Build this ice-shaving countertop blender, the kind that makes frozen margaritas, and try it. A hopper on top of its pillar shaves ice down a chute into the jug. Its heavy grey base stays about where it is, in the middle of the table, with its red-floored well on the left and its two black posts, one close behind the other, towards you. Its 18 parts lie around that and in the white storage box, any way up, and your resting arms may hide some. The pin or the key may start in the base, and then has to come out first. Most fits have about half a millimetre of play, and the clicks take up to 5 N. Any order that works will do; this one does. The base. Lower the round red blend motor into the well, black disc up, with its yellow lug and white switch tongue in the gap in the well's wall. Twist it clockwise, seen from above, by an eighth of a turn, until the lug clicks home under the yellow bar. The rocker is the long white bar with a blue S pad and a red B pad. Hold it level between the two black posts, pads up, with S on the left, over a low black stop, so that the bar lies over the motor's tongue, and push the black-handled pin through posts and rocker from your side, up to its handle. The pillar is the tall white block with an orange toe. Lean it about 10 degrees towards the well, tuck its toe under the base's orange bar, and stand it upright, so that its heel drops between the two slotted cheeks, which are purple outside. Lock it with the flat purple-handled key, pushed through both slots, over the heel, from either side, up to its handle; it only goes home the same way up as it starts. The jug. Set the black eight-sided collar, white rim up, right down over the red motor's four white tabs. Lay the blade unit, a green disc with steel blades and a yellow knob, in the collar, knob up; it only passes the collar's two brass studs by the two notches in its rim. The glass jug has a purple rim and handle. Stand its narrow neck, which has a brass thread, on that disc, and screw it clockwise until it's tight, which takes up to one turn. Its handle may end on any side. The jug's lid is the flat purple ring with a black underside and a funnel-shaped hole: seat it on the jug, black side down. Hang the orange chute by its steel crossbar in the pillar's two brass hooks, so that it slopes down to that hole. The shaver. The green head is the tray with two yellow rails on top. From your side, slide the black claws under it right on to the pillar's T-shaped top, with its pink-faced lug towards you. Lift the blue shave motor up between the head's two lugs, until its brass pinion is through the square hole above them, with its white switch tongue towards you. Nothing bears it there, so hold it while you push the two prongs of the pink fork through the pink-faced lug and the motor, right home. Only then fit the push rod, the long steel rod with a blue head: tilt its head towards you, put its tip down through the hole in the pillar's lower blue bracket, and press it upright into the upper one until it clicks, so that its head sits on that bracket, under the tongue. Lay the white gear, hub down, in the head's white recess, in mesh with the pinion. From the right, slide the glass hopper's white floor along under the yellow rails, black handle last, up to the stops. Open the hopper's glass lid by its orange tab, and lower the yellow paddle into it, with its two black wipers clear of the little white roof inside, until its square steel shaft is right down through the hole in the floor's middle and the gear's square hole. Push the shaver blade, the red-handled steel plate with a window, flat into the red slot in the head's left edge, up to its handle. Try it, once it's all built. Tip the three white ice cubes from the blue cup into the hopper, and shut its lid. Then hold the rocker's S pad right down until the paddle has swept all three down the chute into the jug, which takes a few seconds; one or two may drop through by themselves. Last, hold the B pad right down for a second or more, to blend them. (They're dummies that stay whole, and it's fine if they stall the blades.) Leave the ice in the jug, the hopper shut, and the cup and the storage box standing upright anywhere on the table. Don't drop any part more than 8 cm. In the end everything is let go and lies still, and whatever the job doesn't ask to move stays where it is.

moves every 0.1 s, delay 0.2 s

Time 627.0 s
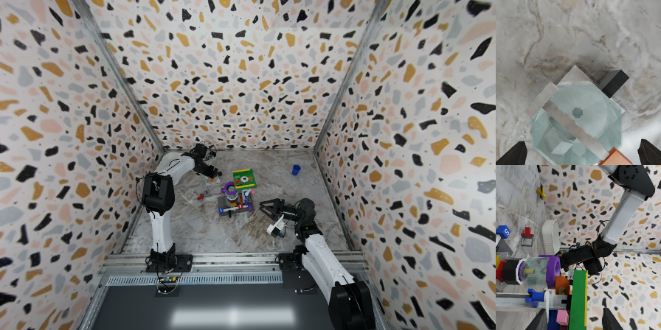C551 R517672333404503527497400500045 L443709407516593534590500457092

L498503499
L498502499
L498502499
L498502499
L498502499
L498502499
L498502499
L498502499
L498501499
L499501499
hold
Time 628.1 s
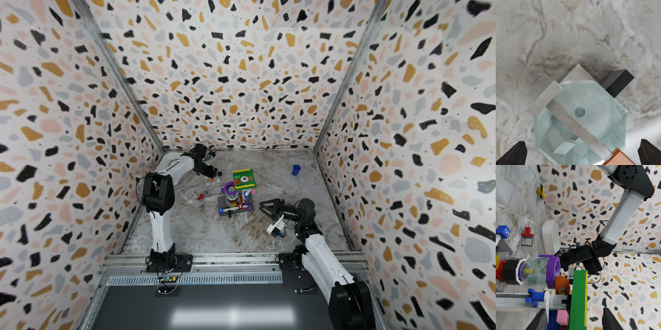C551 R517672333404503527497400500045 L443710407516593533591500459092

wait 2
L500502501501500500500
L501505503
L501505504
L501506505502500500500
L501506506503500500500
